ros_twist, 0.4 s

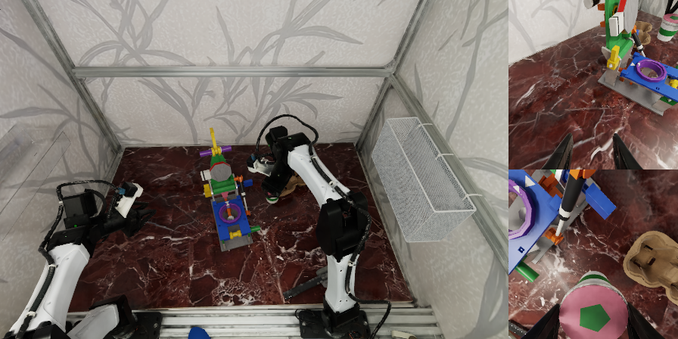R 383 -138 168, 11 19 -98, 86 -51 -1, 63. L 286 254 201, 66 -56 -50, -64 -76 1, 38. Camera -121 -72 892, 63 0 -78, -1 -100 0

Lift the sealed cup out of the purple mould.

right_twist: {linear: {x: 0.086, y: -0.072, z: -0.019}, angular: {x: 0.00, y: -0.01, z: -0.20}}
right_gripper: {position: 0.057}
left_twist: {linear: {x: 0.000, y: 0.000, z: 0.000}, angular: {x: 0.00, y: 0.00, z: 0.00}}
left_gripper: {position: 0.038}
